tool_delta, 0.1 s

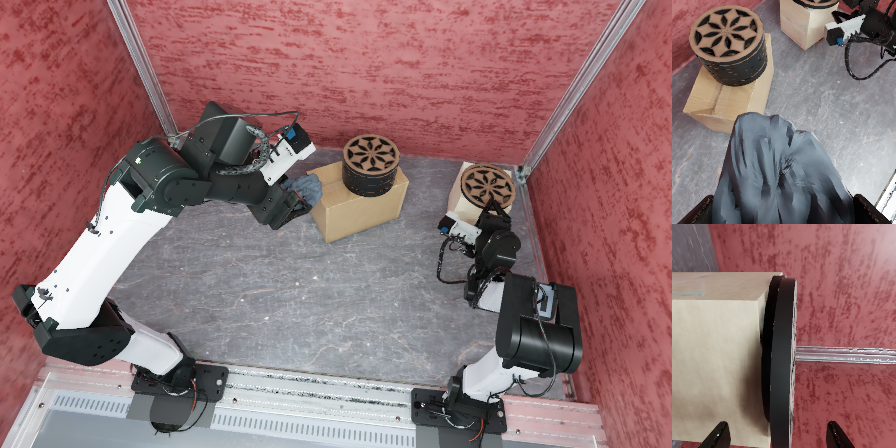R 394 741 550, 24 8 97, 2 -100 8, 55. L -59 515 412, 59 69 41, 57 0 -82, 74. Camera 904, 2 83 56, 100 -3 0

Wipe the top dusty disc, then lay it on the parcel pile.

R502505507492501500499 L500500500500500500459
